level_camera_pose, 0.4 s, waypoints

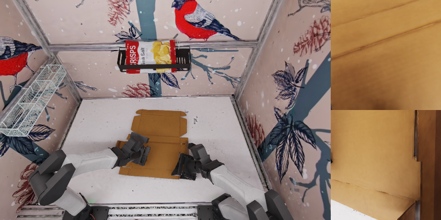R 44 842 286, -59 75 29, 78 63 -6, 55. L -155 872 392, 26 80 54, 91 -1 -42, 60. Camera 887, -1 76 65, 100 2 0
R511711321441575529578563494055 L461718348526580554591499458060

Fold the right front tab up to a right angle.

R510708325442575532577563492054 L460719347526581552590499457060
